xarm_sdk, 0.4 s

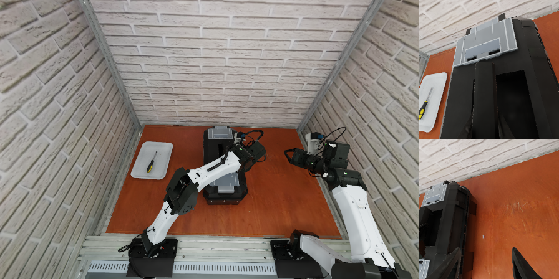R 319 -287 290, 77 27 -58, 2 -91 -40, 58. L 387 -15 211, 77 28 -57, 2 -91 -42, 22. Camera -104 79 884, 64 -1 -77, 1 -100 2
right.set_servo_cartesian([319.0, -286.9, 289.7, -145.0, -45.2, -25.0])
right.set_gripper_position(531)
left.set_servo_cartesian([386.9, -15.3, 211.0, -143.8, -44.9, -25.9])
left.set_gripper_position(200)

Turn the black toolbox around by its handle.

right.set_servo_cartesian([318.8, -286.9, 289.4, -145.0, -45.1, -25.0])
right.set_gripper_position(526)
left.set_servo_cartesian([386.8, -17.3, 212.9, -144.3, -45.5, -26.0])
left.set_gripper_position(467)
